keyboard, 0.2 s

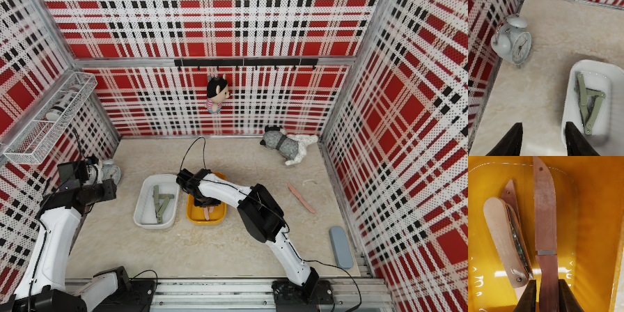R -96 843 447, 13 95 29, 99 -14 2, 21. L -453 677 408, -13 78 61, 98 0 21, 42. Camera 902, 0 77 64, 100 0 0

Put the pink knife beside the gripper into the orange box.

R> x13
